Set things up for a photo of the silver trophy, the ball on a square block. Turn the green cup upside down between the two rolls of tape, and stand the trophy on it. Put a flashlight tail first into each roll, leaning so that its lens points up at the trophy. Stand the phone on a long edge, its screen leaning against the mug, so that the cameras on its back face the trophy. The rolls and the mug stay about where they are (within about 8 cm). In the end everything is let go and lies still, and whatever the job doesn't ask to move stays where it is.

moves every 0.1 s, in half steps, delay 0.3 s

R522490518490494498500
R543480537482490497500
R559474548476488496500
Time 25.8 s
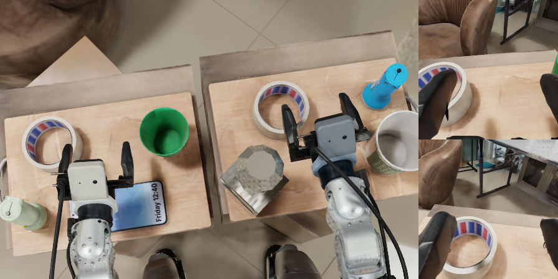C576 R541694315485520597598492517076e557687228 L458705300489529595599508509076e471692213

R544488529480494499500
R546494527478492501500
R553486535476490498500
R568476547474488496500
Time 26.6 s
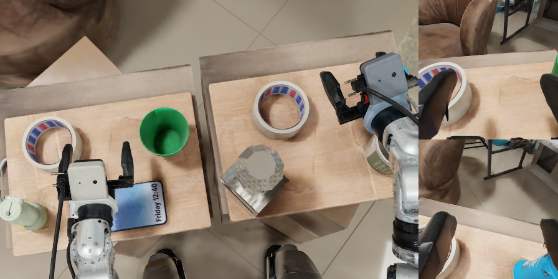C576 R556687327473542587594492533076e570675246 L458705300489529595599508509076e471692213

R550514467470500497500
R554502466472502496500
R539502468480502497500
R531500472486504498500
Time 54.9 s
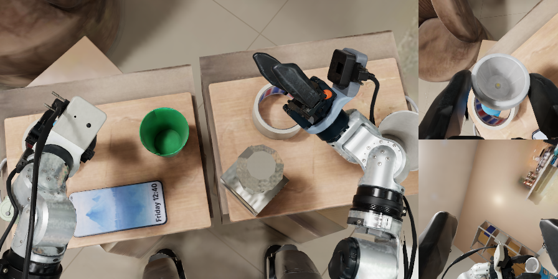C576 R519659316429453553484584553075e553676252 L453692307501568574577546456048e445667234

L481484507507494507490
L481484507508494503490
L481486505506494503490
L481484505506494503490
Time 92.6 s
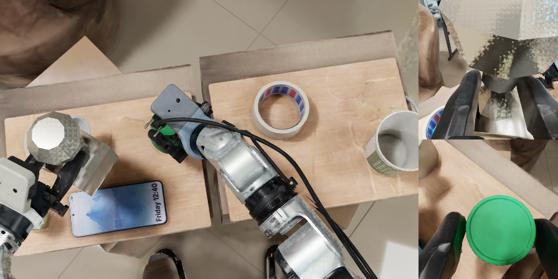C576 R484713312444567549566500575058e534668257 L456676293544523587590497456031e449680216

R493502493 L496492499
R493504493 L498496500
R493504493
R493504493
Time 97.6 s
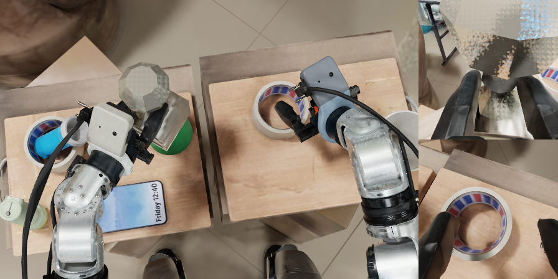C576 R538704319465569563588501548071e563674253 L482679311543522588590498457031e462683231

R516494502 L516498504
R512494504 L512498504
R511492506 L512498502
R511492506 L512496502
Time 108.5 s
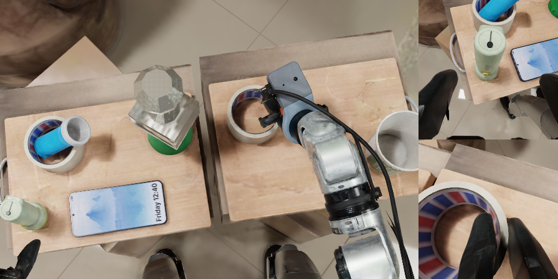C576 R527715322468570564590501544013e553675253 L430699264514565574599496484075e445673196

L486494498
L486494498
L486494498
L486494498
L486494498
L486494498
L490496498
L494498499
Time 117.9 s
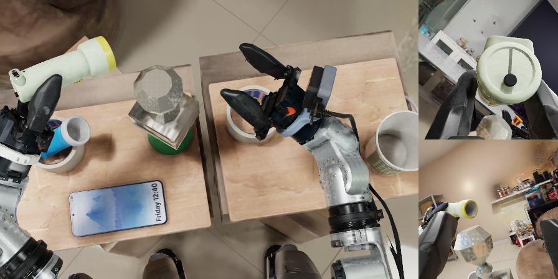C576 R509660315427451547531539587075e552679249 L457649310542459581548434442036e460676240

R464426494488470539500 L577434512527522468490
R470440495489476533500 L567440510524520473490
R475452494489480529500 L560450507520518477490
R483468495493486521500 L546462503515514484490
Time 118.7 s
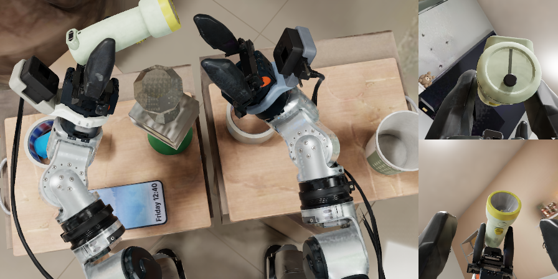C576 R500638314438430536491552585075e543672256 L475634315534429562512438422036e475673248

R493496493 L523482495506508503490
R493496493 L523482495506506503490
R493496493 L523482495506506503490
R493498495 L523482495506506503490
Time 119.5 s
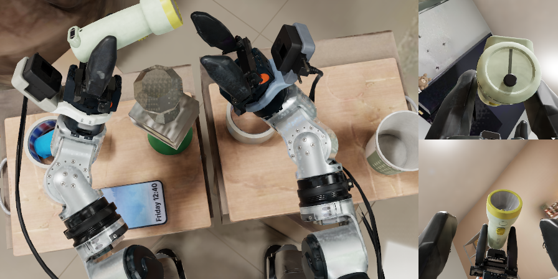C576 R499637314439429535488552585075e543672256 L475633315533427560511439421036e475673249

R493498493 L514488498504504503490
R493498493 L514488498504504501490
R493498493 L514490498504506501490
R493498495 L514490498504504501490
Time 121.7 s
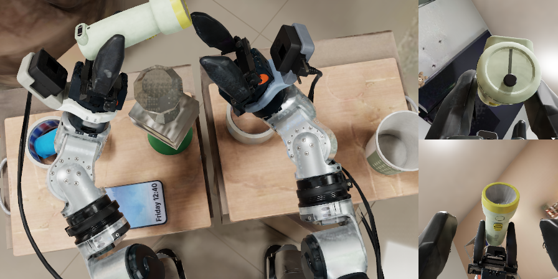C576 R499636314439429535488552585075e542672256 L478632315535427558510441420036e476672249

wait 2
R482480513500500502500
R465460527497502504500
R463454533
R469466530
R481480521
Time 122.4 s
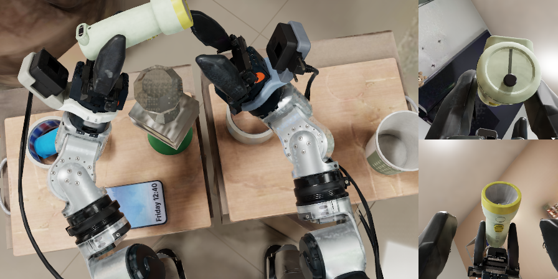C576 R497634315439428534486551585075e541670257 L478632315535427558509441420036e476672249

R486488514
R493496507
R495496503
R498496500
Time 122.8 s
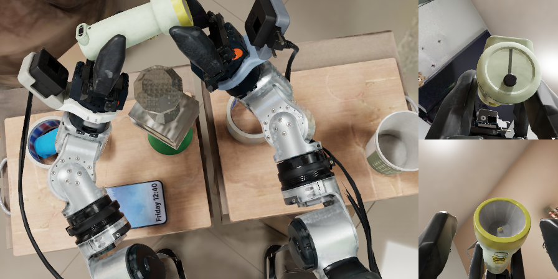C576 R491628319441427535486552584075e537663261 L478631315535427558509441420036e476672249

R498494500
R498494500
R498496500
R498496500
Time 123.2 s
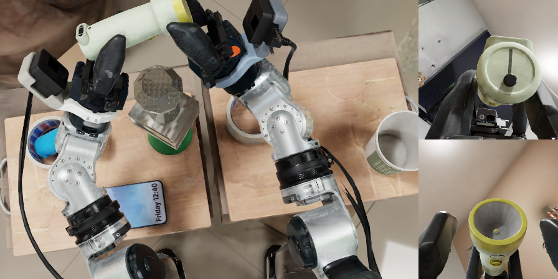C576 R491628319441428536486553584075e537662262 L478631315535427558509441420036e476672249

R498496500
R498496500
R498494500
R498494498
R498494498
R498494498
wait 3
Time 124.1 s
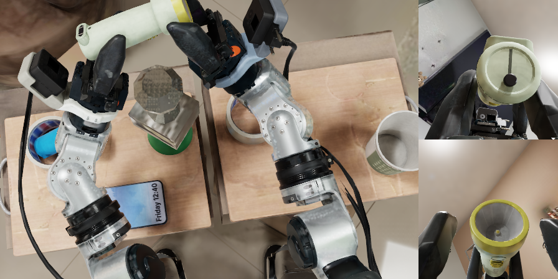C576 R491627319441428536486553584075e537662262 L478631315535427558509441420036e476672249

hold
hold
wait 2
R500498500502500500460
R500498500502500500460
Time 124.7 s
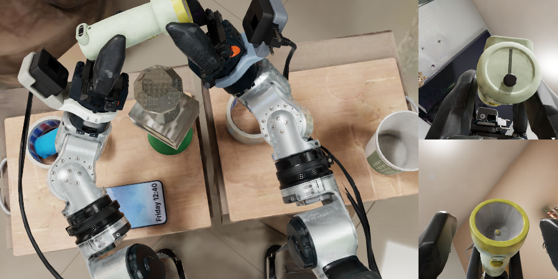C576 R491628319441428536486553584075e537662262 L478631315535427558509441420036e476672249

R500498500500500500460
R502500502500500500460
R502500502500500500460
R502502502500500500460
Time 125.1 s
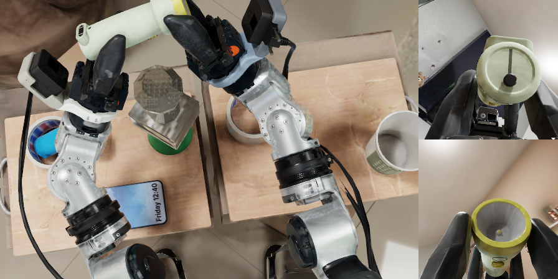C576 R491627319440428535486552584045e537662262 L478631315535427558509441420036e476672249

hold
hold
hold
hold
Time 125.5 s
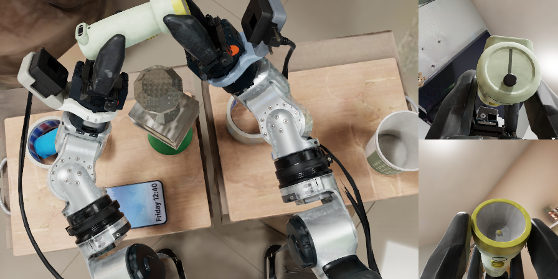C576 R490627319440428535486552584045e537661262 L478631315535426558510441420036e476672249

L500500500500502500540
L500500500500502500540
L500502502498500500533
L497504504498500500513
L497502504
L498502502
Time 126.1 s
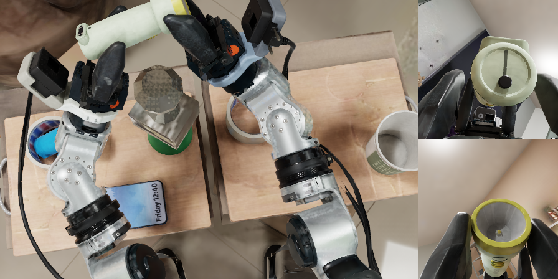C576 R490627319440428535486552584045e537661262 L478631314536426557509442419068e476672249

hold
hold
L484524487496496499500
L470546471496494501500
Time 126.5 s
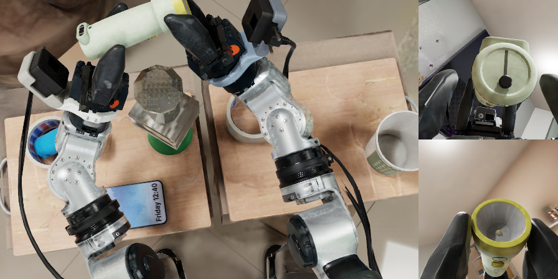C576 R491627319440428535486552584045e537661262 L478631314536426557508442419075e476672249

L464554460496494501500
R514502498504508486490 L456540471489484504500
R531502495506514473490 L446526485483474507500
R540500492510518463490 L439516499476468510500
R536496487510518461490 L440514507474466510500
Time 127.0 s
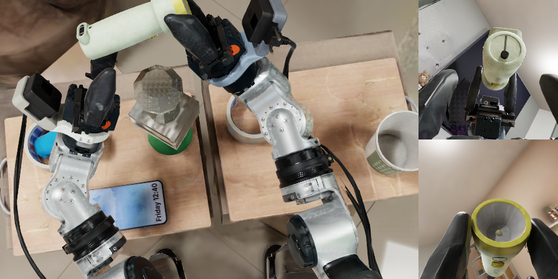C576 R491627319440428535486552584045e537661262 L475638311535428560511439421075e475677245

R534498487510518461490 L440512509472464510500
R536500487510518461490 L442514511472464510500
R536504489508518461490 L444514511470466510500
R536508491508516461490 L446518512470466512500
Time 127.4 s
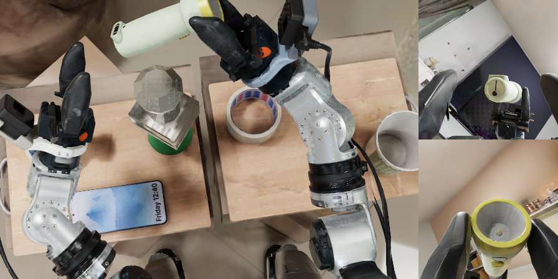C576 R498628319432439539506549587045e544667261 L466641309528438573527432432075e474680242

R533516493506514460490 L448524508468468513500
R531522497506514460490 L452528507467468515500
R525532498504512460490 L457536501465472517500
R523536497504510460490 L462542498465474519500
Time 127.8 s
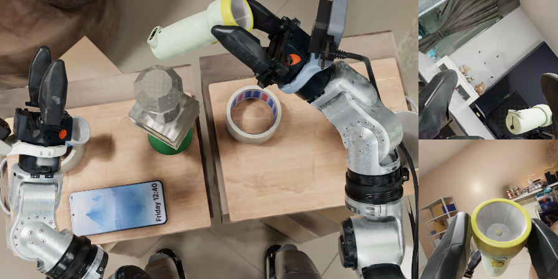C576 R506629317422456544529538588045e554668260 L455644312513455588545423454075e474680242

R520542499502508458490 L467552493462478520500
R518546499502506458490 L471562489460480520500
R512550500502504458490 L478568486460482522500
R510552502502504458490 L482572483460484522500
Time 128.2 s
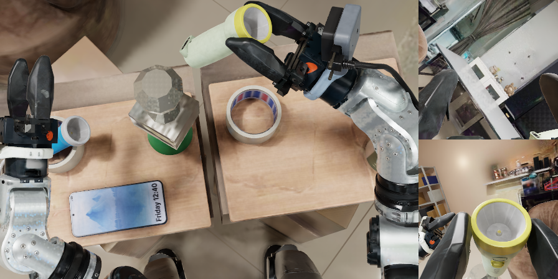C576 R510634316415476548542524587045e562666260 L449649312502474596559422478075e472680241

R506558503501504458490 L485576479460488522500
R504558503501502458490 L487578478460490522500
R500556502501500458490 L490582474458492522500
R499558504501498458490 L492584472458492524500
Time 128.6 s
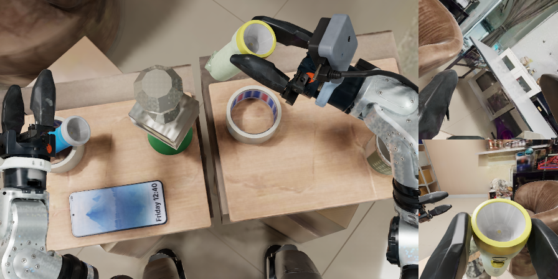C576 R511643315412499548548510587045e567663260 L445660309495496600569428501075e471682238

R499560504499498457490 L494586471458494524500
R499562506498500459490 L497586469458496522500
R503542509498502473490 L495560477471496516500
R502542510498502473490 L496562475472496514500
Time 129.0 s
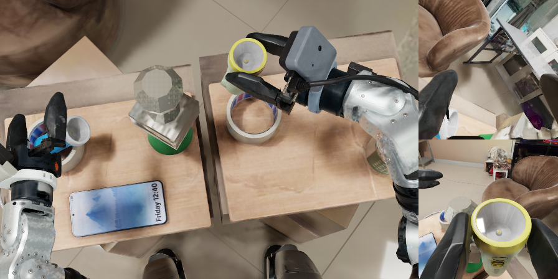C576 R510654314414522546546496589045e569659260 L445674305490519598578440519075e470685234

R502544510499500469490 L496572471467496517500
R504536511500502474490 L496562475472498514500
R504540511500502472490 L494562475471498516500
R502546510499502467490 L492572470467496517500
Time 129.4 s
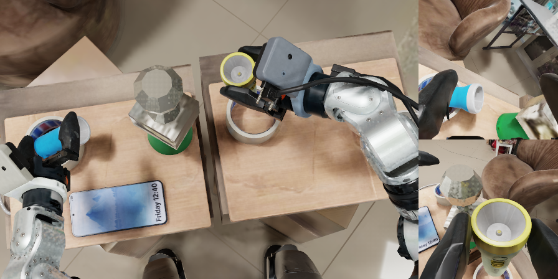C576 R508663314418538543542489590045e568657262 L446683301488533594582451528075e470687230

R502536510500502476490 L494564473472496514500
R499542508498502473490 L494566471471496516500e492506474
R495546507499500469490 L493576467467496517500e492506472
R496534510500500476490 L496562475474498514500
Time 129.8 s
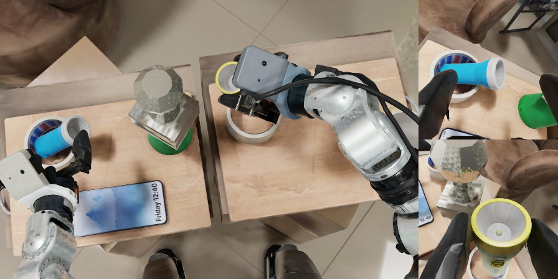C576 R508672314428556540536480591045e566654264 L447695297484549586587465536075e469688226

R500528510501502482490 L497554477476496512500
R500520510500502486490 L490556474474494514500
R497514508502502488490 L488558472474494514500
R500508510501504492490 L490548476478496511500
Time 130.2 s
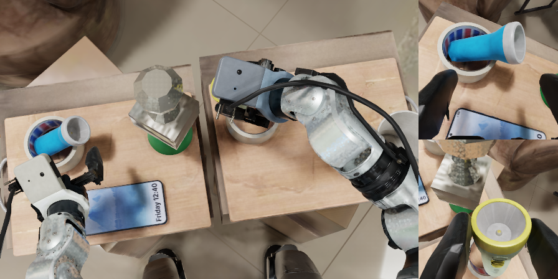C576 R507680313437568538529476592045e562652266 L448705293481560577590478539075e469689223

R498504510501504496490 L487540478482494509500
R498498512 L487534480485494508500
R498496510502504498490 L487532480487494508500
R498494510 L489530482487496506500
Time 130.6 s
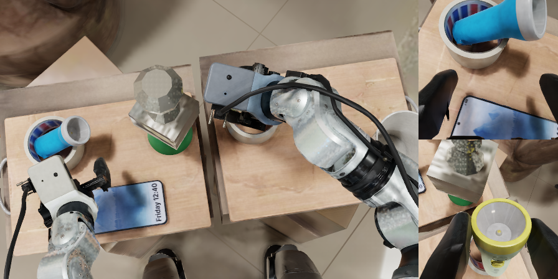C576 R507684313443574537526474593045e560652266 L449713291477568570591489541075e469690222

R498494510 L487526482489494506500
R498492510 L486522484491494505500
R496490510 L486520484491494505500
R496490510 L488524484489496504500
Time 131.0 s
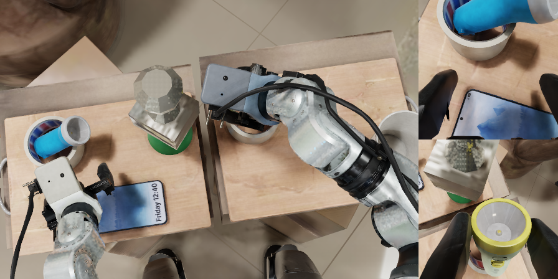C576 R507685313445575537525473593045e559652267 L449716289475571566591494541075e469690221

R498490510 L486520484491494505500
R498490510 L488514486493494505500
R498490510 L486510488495494503500
R498490510 L488508488497496504500e491500491
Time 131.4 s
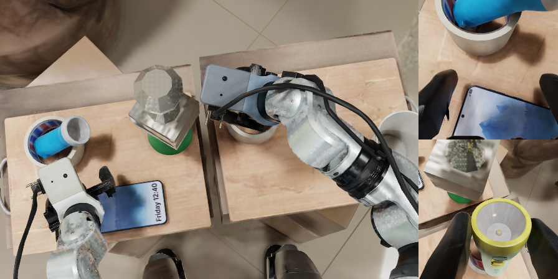C576 R507685313445575537525473593045e559652267 L449718288474573563591497541075e470690221

R498490510 L487508490
R498490510 L489508490
R501490508 L489508490
R499494506 L487508490496494501500
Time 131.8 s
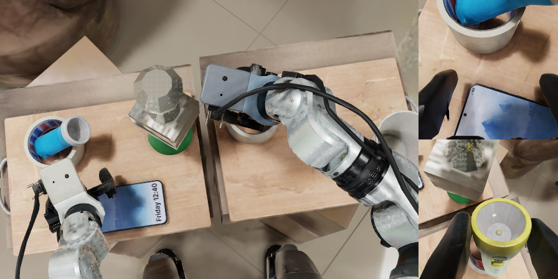C576 R507685313445575537525473593045e559652267 L449719288472573562591500542075e469690221

R500496502 L487508490496494501500
L487508490496494501500
L490508488
L489508490
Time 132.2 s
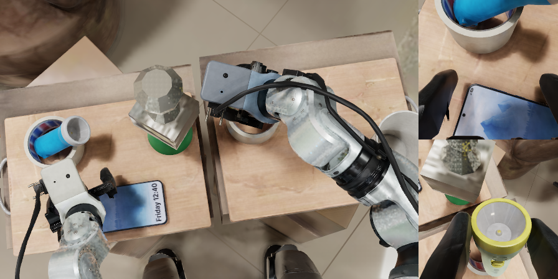C576 R507684314445574538527473592045e559652267 L449719288472573562591500541075e469690221

L487508490
L487508490
L487506490
L487506490
L487506490
L487506490
L487506490
L489506490
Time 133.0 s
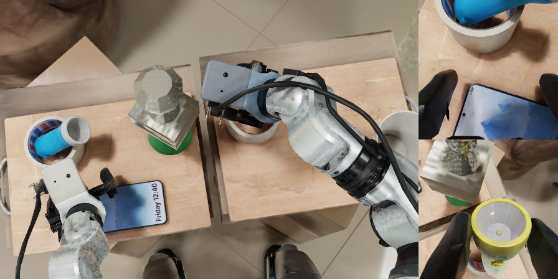C576 R506684314445574538527473592045e559652267 L449720288472574561591500542075e469690221

L493504493
L495502495
L496502497
L496502497
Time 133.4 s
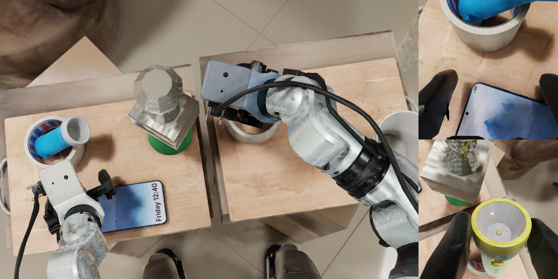C576 R506684314445574538527473592045e559652267 L448720287471574561590500543075e469690221

L496502497
hold
R500512500 L496522499500500498500
R500524500 L496542501
R500532500 L498542502
R496536497 L498532502
R496536497 L502518498
R496536497500496500490 L505512495
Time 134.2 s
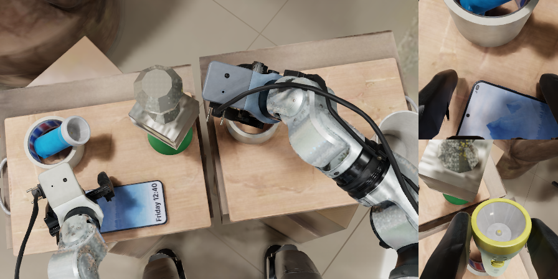C576 R507686314445574539528472592045e559653266 L448724287472575560590499544075e469690220

R497536495 L512506490
R497536495 L518504487
R497534495 L526504478
R499530496 L530502474
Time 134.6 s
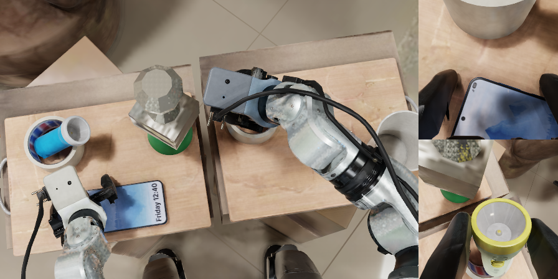C576 R507691315445574539528472592045e559656265 L448728286472574561590499544075e469691218

R499530496 L533504471
R499528496 L531504470
R497520495 L523504479
R501516496 L521504481
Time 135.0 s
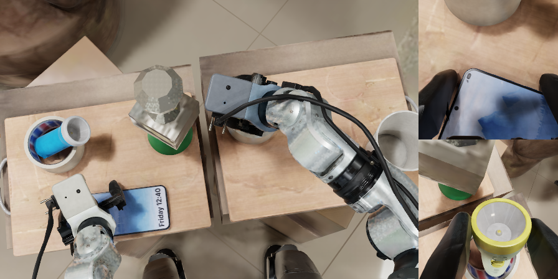C576 R508696314445574539527472592045e559658264 L452728283471574561590498544075e472692215

R501514494 L521506481
R503514494 L521506479
R503512496 L517506482
R505510497 L517506484
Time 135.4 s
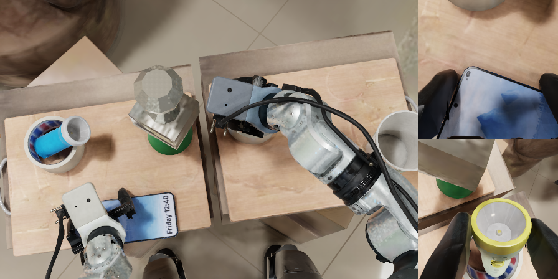C576 R508699315444573539527471592045e560660264 L456727280471573561590498544075e475692211

R507512497 L517506482
R509512497 L519506483
R509510497 L517506484
R509510497 L514506488
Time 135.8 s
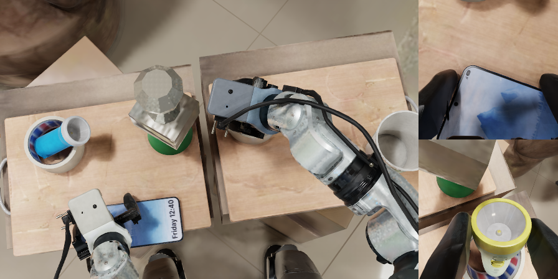C576 R508700314444573539527472592045e560660263 L458727278471573562590498544075e476692209

R509510497 L510508489
R507508497 L507508491
R506508499 L507508493
R504508499 L507508493
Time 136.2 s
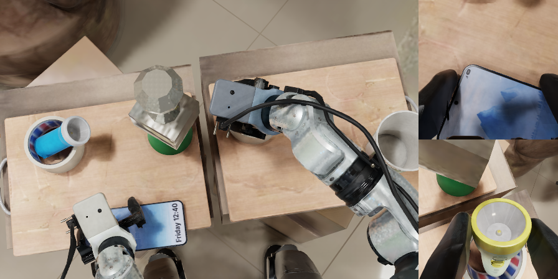C576 R509700314444573539527472592045e560661263 L459727277471573562590499544075e477693207

R505508497 L505508491
R505506497 L507508493
R503506496 L507508493
R503506496 L505508493
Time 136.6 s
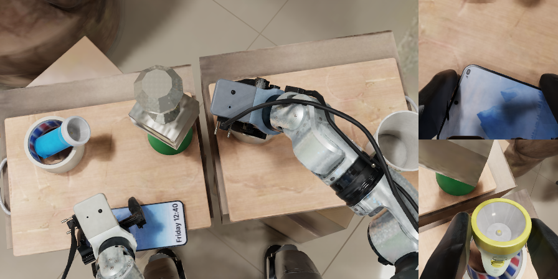C576 R509700315444573539527472592045e560661263 L459727277471573562590499544075e478693207

R503506496 L505508493
R503506496 L507508493
R503506496 L507508493
R503506496 L507508493
R503506496 L505508493
R503506496 L507508493
R503506496 L505506493
R502504498 L505506493
L505506493
L505508493
L505508493
L505506493
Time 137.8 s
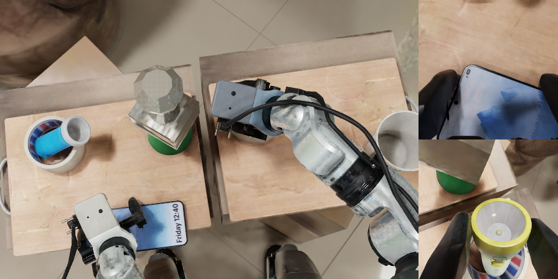C576 R509701314444574538526472592045e561661263 L460727277470573562590499544075e478693207

L503506492
L503508492
L505508493
L505506493
L505506493
R500500500502500500531 L505506493
R500500500502500500531 L505508495
R498500500502500500526 L505506495
R496498499500500500507 L503506494
R496498499 L503506494
R496498497 L503506494
